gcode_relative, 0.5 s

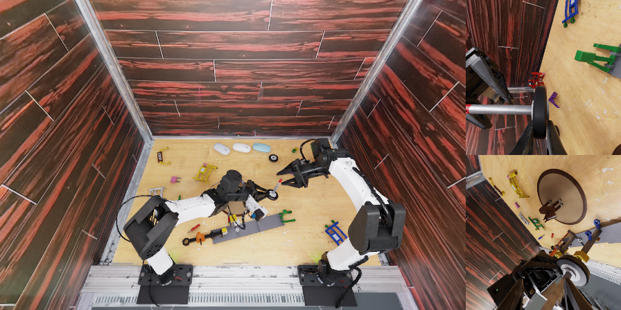R 312 -150 225, 7 79 -60, -58 -46 -67, 44. L 265 -82 180, 19 -92 -34, -25 29 -93, 12. Camera -114 51 911, 62 0 -78, 0 -100 0

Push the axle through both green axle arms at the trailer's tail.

T1 G91 G1 X6.8 Y0.5 Z23.5 A-14.2 B-44.9 C26.2 S44.1
T2 G91 G1 X0.0 Y0.0 Z0.0 A0.0 B0.0 C0.0 S0.0
